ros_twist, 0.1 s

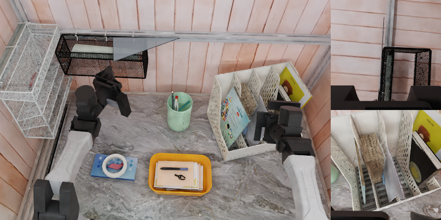R 342 -314 239, 76 -3 -65, -4 -100 0, 74. L 500 251 367, 91 -42 0, -3 -7 -100, 25. Camera -192 26 1134, 57 2 -82, 4 -100 0

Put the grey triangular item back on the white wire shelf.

right_twist: {linear: {x: 0.000, y: 0.000, z: 0.000}, angular: {x: 0.00, y: 0.00, z: 0.00}}
right_gripper: {position: 0.074}
left_twist: {linear: {x: 0.010, y: -0.004, z: 0.037}, angular: {x: 0.05, y: -0.14, z: 0.00}}
left_gripper: {position: 0.025}
